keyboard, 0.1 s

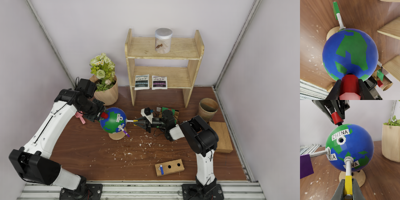R -82 742 451, -100 4 7, 7 9 99, 9. L -243 648 436, 27 92 28, 43 -37 82, 28. Camera 883, 0 77 64, 100 0 0

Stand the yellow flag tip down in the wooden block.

R> d3 s2 x9 L> d2 f1 s1 x14
